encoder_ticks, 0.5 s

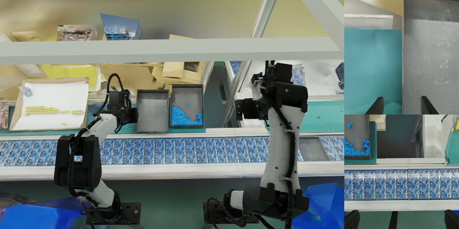R joints -14 78 97 -84 -5 -12, 273 -281 284, 44 -1 -90, -1 -100 1, 94. L joints -4 92 57 -17 8 -5, 409 183 81, 59 -17 -79, -7 -98 16, 42. Camera -134 -6 866, 57 0 -82, -1 -100 -1
1889,2931,3155,1089,1987,1907,94,2008,3100,2691,1858,2135,1987,42

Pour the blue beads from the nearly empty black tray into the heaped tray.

1889,2931,3155,1089,1987,1907,94,2030,2974,2790,1625,2165,2010,43
